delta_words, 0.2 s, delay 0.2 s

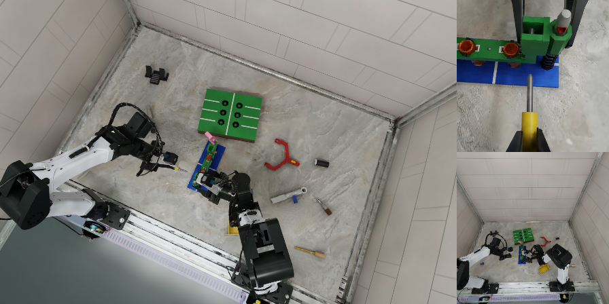R -102 935 149, -89 28 37, -39 0 -92, 46. L -193 918 197, 63 74 -24, -33 -2 -94, 12. Camera 1012, 0 97 26, 100 0 0

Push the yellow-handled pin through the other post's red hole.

R down 3 near 2 tipnear 1 close 45 L right 16 up 10 near 31 cw 3 tipright 3 close 12
